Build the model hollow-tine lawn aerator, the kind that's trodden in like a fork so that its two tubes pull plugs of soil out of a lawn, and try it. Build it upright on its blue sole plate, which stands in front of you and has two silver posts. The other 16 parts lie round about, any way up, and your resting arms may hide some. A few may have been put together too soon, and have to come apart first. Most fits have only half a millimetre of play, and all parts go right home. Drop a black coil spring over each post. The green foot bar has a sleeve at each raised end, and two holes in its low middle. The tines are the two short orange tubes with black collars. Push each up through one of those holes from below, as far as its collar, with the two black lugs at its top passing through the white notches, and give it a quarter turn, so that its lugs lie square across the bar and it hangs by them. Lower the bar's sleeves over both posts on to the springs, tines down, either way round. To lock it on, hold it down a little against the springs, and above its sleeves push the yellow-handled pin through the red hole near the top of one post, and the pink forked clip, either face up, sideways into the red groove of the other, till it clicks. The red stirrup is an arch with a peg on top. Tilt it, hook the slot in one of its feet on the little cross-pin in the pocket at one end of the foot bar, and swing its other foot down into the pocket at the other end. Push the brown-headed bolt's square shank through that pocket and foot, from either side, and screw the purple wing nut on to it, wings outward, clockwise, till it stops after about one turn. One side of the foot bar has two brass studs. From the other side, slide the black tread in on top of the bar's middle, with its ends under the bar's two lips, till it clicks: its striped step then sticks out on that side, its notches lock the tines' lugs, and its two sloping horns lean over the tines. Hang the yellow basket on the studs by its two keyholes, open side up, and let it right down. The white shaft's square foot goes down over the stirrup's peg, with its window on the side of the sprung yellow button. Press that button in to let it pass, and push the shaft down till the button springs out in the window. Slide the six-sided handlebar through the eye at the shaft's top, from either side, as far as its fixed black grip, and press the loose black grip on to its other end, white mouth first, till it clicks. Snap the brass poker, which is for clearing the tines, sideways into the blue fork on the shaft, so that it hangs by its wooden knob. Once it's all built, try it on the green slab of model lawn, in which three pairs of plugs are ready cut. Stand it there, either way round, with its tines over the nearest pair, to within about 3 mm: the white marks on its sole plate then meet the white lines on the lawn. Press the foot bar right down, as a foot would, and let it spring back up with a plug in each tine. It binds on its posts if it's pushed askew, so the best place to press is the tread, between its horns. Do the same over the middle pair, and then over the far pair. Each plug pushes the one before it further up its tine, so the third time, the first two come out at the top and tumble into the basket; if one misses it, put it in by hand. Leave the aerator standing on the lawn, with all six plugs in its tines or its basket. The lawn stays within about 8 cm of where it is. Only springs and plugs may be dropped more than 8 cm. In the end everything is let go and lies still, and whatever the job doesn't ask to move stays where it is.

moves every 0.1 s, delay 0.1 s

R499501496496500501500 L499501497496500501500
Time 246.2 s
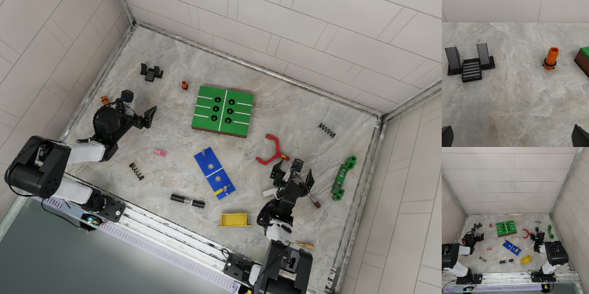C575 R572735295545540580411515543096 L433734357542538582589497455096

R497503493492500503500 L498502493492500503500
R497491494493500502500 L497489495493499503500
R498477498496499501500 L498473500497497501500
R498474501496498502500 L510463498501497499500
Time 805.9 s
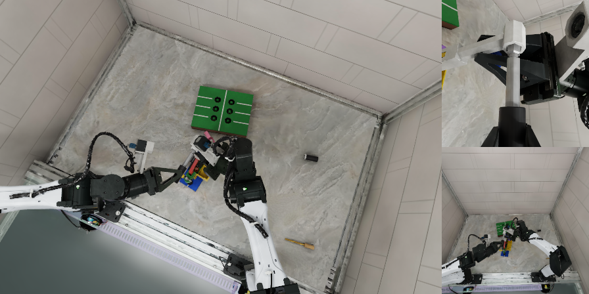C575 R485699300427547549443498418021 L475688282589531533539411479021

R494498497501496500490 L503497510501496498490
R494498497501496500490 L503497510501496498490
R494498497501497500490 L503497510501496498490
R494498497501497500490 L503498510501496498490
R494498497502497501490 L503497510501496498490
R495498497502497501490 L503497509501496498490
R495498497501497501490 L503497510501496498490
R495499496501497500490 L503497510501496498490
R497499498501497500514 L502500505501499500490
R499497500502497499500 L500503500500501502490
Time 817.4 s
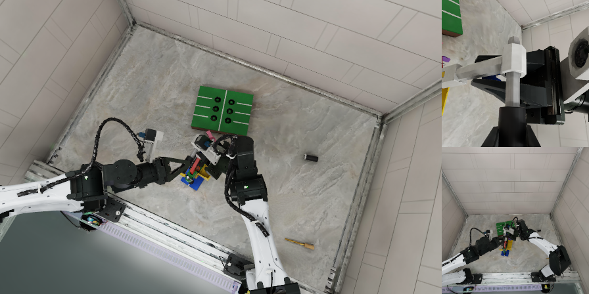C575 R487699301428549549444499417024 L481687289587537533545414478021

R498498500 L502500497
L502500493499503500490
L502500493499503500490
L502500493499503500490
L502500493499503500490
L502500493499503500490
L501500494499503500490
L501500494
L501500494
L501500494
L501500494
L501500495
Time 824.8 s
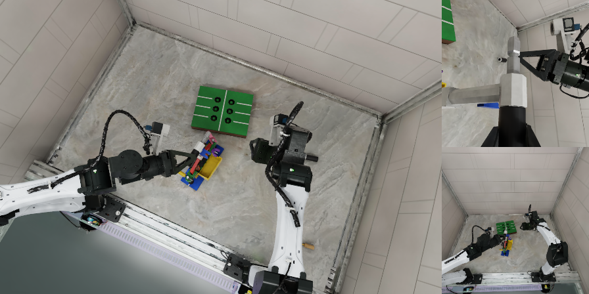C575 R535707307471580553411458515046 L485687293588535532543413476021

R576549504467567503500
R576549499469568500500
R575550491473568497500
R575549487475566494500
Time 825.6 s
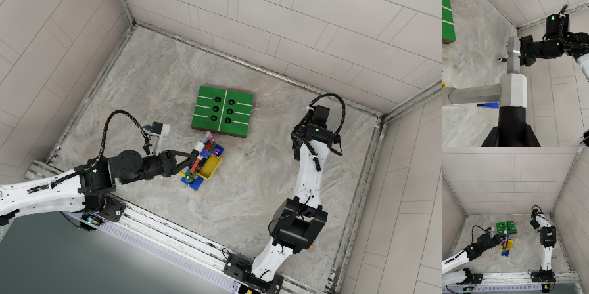C575 R577735311515598512492489599046 L485687293588535531543413476021

R537526482489530491500
R528521486491522493500
R517514487492513495500
R511509489493508496500
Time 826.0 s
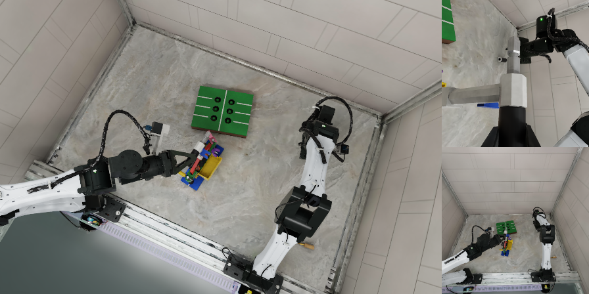C575 R587742309523597501520495598046 L485687293588535531543413476021

R507507489494504497500
R506506490494503498500
R505507490494502498500
R505507490494502498500
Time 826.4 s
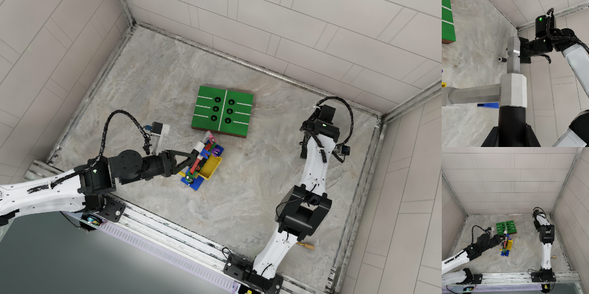C575 R588742309525597499524495597046 L485687293588535531543413476021

R504507491495502499500
R503505494496501499500
R502502497
hold
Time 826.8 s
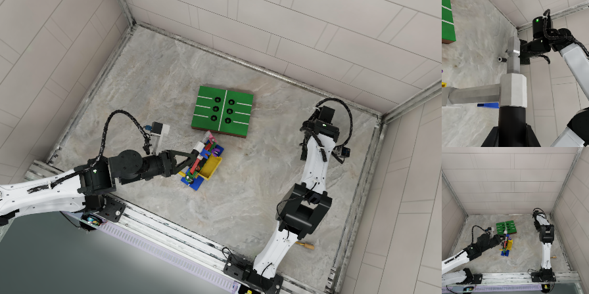C575 R589744307526596494525499597046 L485687293588535531543413476021

hold
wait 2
R503508504502500500500
R507518506504500499500
R508525504503500500500
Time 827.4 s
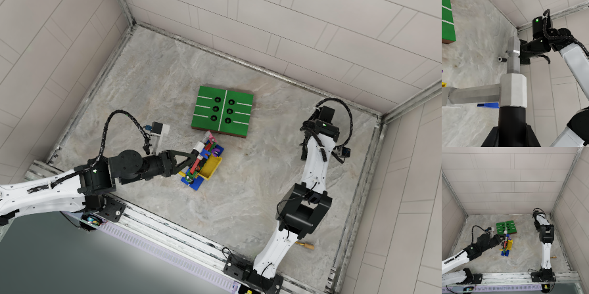C575 R590744307527596494525499597046 L485687293588535531543413476021

R507531498
R504528496499500501500
R502524496
R501515500
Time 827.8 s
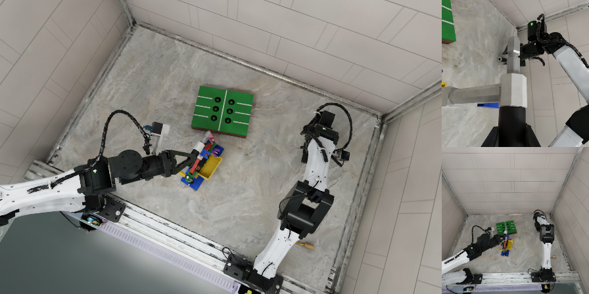C575 R592751306527596493527499596046 L484687293588535531543413476021

R500510500
R500507500
R499507499
R499507499
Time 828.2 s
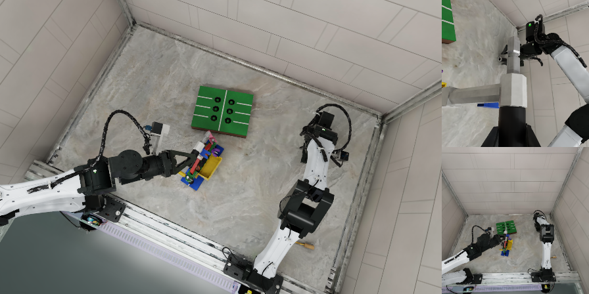C575 R592753306527596494527498596046 L484688293588535531543413476021

R499506498
R499503500
R499502500
R499502499
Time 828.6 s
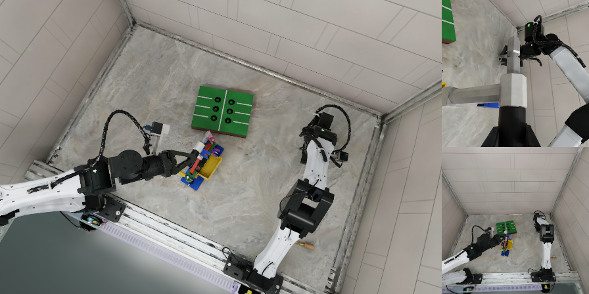C575 R592754306527596494526499596046 L484688293588535531543413476021

R499502499
R499502499
R498502499
R498502498
R499502499
R499502499
R499502499
R499502499
R499502499499500501460
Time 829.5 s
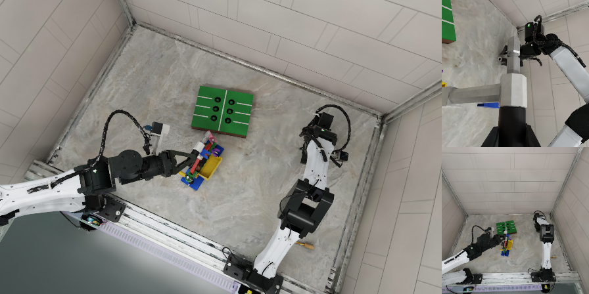C575 R592754306527596494526499597046 L484688293588535531543413476021

R499502499499500501460
R500501503501500501473
R500501505502500500480
R500501505502500500480
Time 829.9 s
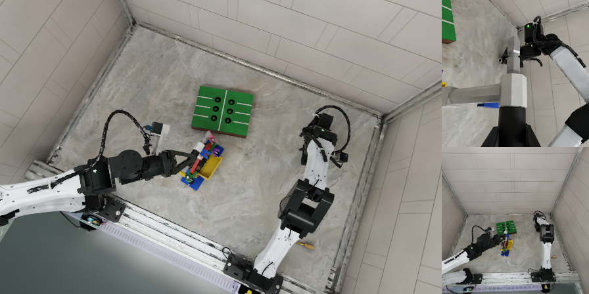C575 R592754304526596492526501597021 L484688293588535531543413476021

R500501504502500500480
R500501504
R500501503
R500501503
R500501503
R500501503
R500501503
R500501503
R500501503
R500501503
R500501503
R500501503
R500501503
R500501503
R498491498499500502490
R495481493497500503490
R492470502500497503490
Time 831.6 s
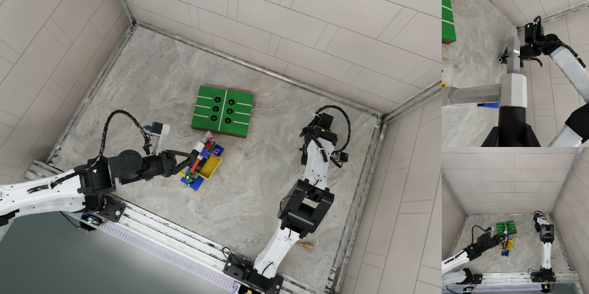C575 R592754305526596492526501597021 L484688293588535531543413476021

R490460512503494502490
R475452525508486502490
R459448532510480503490
R440442535512474504490
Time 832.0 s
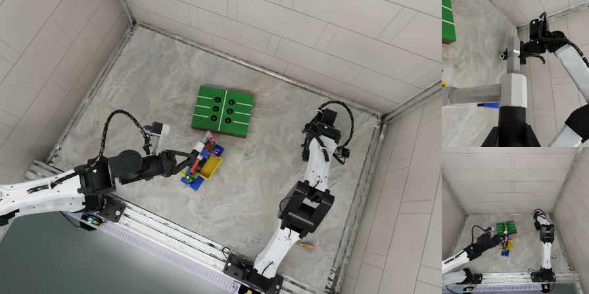C575 R589749309521598498521497598021 L484688293588535531543413476021

R430430540516471504490
R429419538519471503490
R430416535521471503490
R430418528521471503490
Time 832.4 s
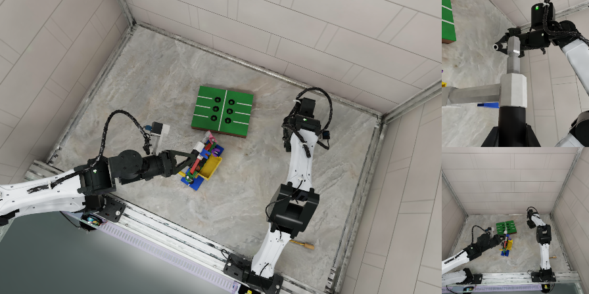C575 R567740321512598513494487599021 L484688293588535531543413476021

R427421523520470503490
R425421518520470503490
R424420514521470503490
R424418508522470503490
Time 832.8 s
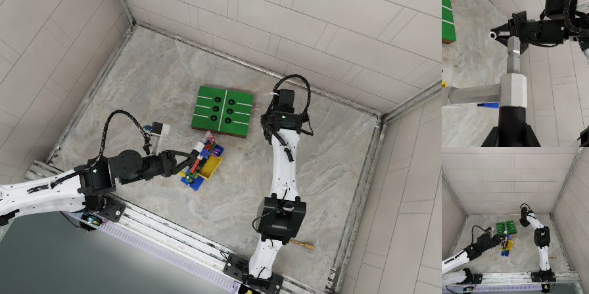C575 R544725327499596529467472590021 L484688293588535531543413476021

R425415503523470504490
R428415497523471504490
R430416493523472504490
R440422490522476503490
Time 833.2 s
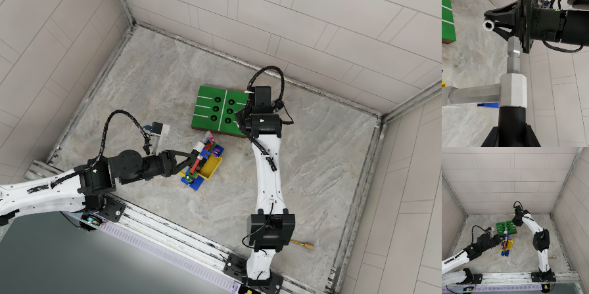C575 R521711329483590540445458572021 L484688293588535531543413476021

R447426489521480503490
R462436487518486502490
R472445484515492501490
R482454482513495500490
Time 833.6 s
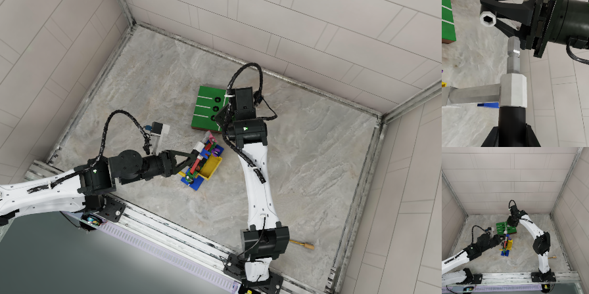C575 R505700326472584545435448555021 L484688293588535531543413476021

R486463480510497500490
R492468484508498499490
R496470491508499499490
R498470494508500499490
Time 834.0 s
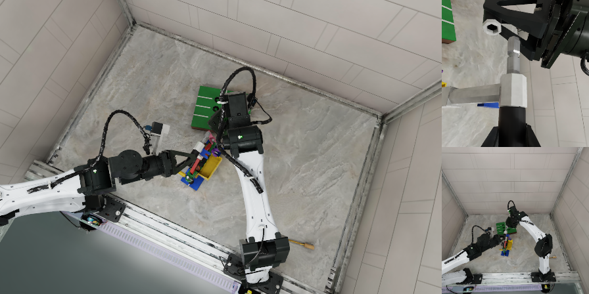C575 R501697322469583546433447551021 L484688293588535531543413476021

R499471494508500500490
R499470494508500500490
R499471494508500500490
R499471495508500500490
R499478496506500500490
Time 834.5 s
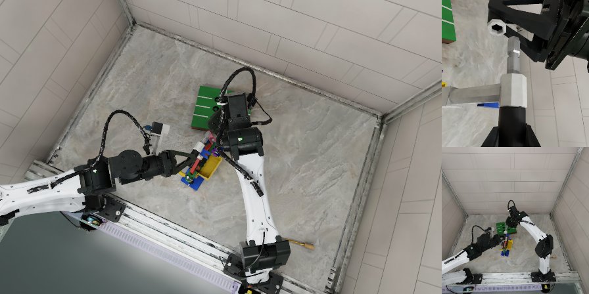C575 R501693321469582549433445550021 L484688293588535531543413476021

R500490499503500499490
R501500502
R501504503
R501504503
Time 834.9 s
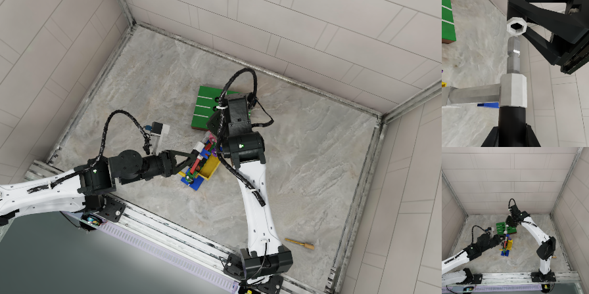C575 R500688320469579553433443547021 L484688293588535531543413476021

R500503503
R500503502
R500504502
R500506501
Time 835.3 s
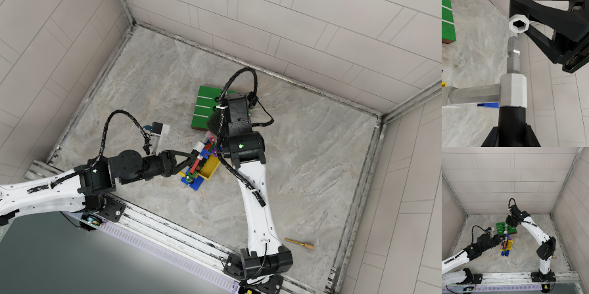C575 R501687320469579553433442546021 L484688293588535531543413476021

R500506501
R500503500
hold
hold
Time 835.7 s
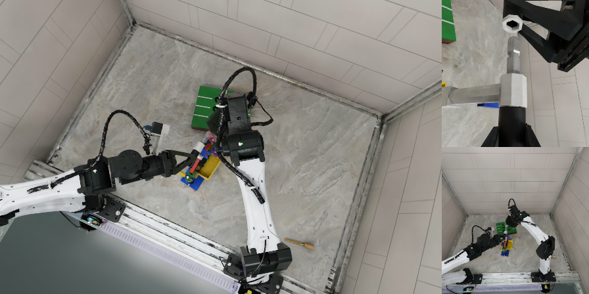C575 R500689321469580552433443547021 L484688293588535531543413476021

hold
R500499497500502499490
R499498494499504498490
R497498492499504498490
R496498491499503499490
R497497491
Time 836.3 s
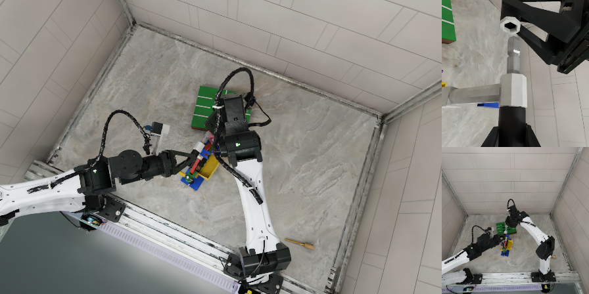C575 R499690320472581552432445548021 L484688293588535531543413476021

R499496491
R500496491500501501490
R500496490
R499495490
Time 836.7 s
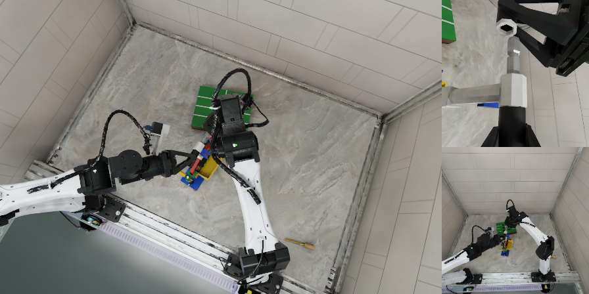C575 R499690320472581551431446548021 L484688293588535531543413476021

R499493489
R498492490
R498491490501500501490
R498492491
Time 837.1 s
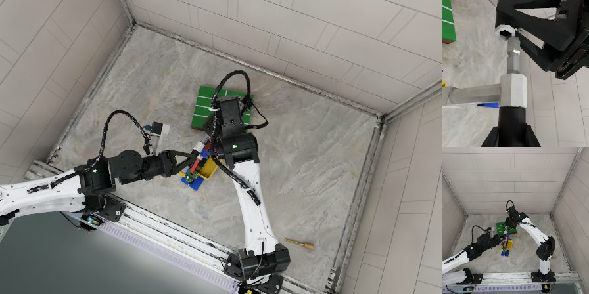C575 R498691319472582551431446549021 L484688293588535531543413476021

R499492492
R500492492
R500492492
R500492493
R500492493
R500493493
R500496495
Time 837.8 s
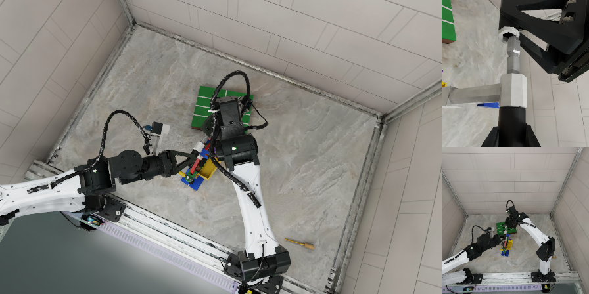C575 R498689318472581552431446548021 L484688293588535531543413476021

R500501497
R499503500
R499502500
hold
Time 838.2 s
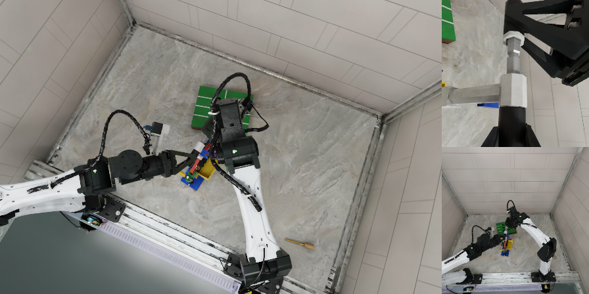C575 R498689316472581552431446548021 L485687293588535531543413476021

hold
R499500500
R498499499
R497499497
R497499496
R497499495
R497500495
R497500495
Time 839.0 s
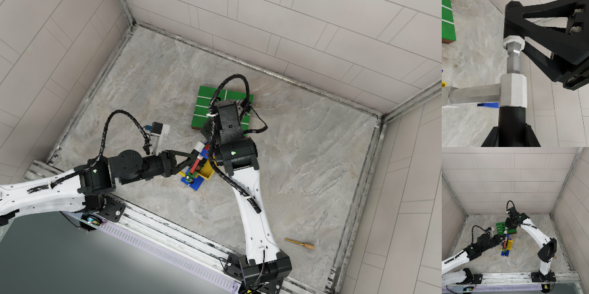C575 R497689315472581551432446548021 L484688293588535531543413476021

R497500495
R497499495
R496499495
R497500495
